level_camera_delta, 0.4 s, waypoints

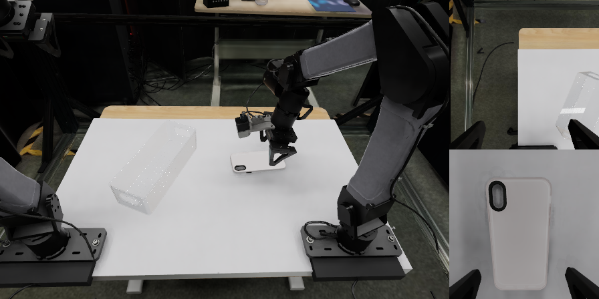R 133 511 520, -22 98 -4, -13 1 99, 92. L -381 250 525, 1 90 43, 100 -3 3, 92. Camera 556, 2 70 71, 100 -3 0

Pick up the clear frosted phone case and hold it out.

R499516495500500500500
